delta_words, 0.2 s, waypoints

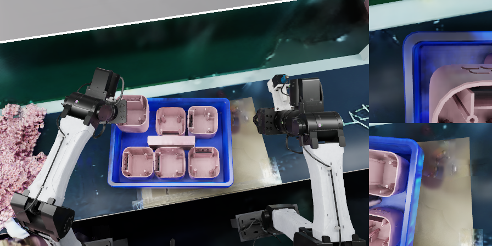R 226 795 276, -24 90 37, 97 20 13, 59. L -208 869 320, 4 95 30, 100 -5 1, 3. Camera 1051, 0 95 31, 100 0 0

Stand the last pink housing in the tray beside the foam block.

R left 5 up 7 away 2 ccw 1 tipleft 2 open 2 L right 3 down 2 away 3 tipaway 1 tipright 1 close 3
